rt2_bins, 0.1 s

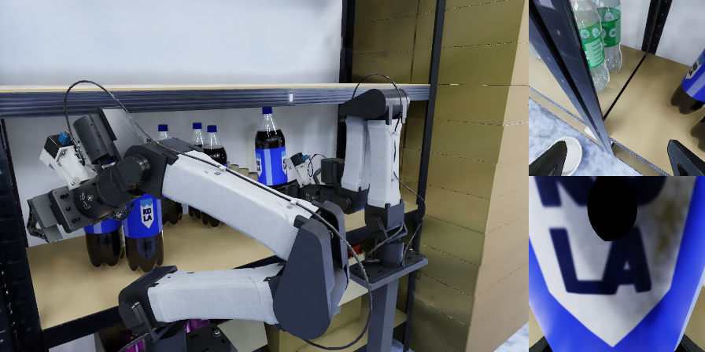R 332 -187 121, 90 43 -9, 43 -90 0, 77. L 171 370 217, 76 44 -47, 50 -87 -1, 92. Camera -472 413 437, 79 -55 -26, -57 -82 0

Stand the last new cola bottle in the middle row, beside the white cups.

0 130 144 128 131 130 125 101 128 128 128 128 128 128 0
